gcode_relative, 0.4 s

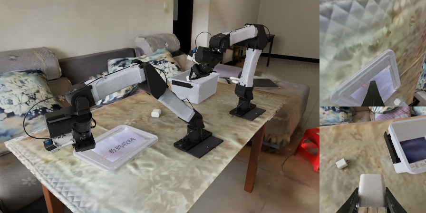R 187 1 205, 72 -5 -69, -6 -100 0, 42. L 175 662 83, 48 -13 -87, 84 -23 49, 0. Camera -533 988 553, 64 -66 -39, -71 -70 0

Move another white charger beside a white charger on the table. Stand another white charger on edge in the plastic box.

T1 G91 G1 X33.5 Y-12.7 Z18.9 A2.3 B11.5 C-10.9 S30.2
